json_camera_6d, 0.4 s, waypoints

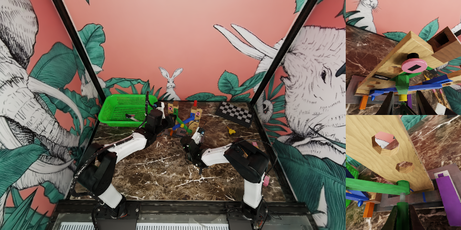R 100 133 943, 0 -41 91, 83 51 23, 15. L 0 14 860, 53 -34 78, 75 -23 -62, 32. Camera 879, 1 -64 -77
{"right": {"position": [0.100, 0.133, 0.943], "rotation": [0.556, -0.759, -0.339, 0.831, 0.506, 0.231], "gripper": 0.015}, "left": {"position": [0.000, 0.014, 0.860], "rotation": [-0.385, -0.913, -0.134, 0.754, -0.227, -0.617], "gripper": 0.032}}

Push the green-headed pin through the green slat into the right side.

{"right": {"position": [0.100, 0.132, 0.944], "rotation": [0.559, -0.758, -0.336, 0.829, 0.508, 0.234], "gripper": 0.000}, "left": {"position": [-0.010, 0.022, 0.852], "rotation": [-0.382, -0.915, -0.128, 0.760, -0.232, -0.607], "gripper": 0.032}}
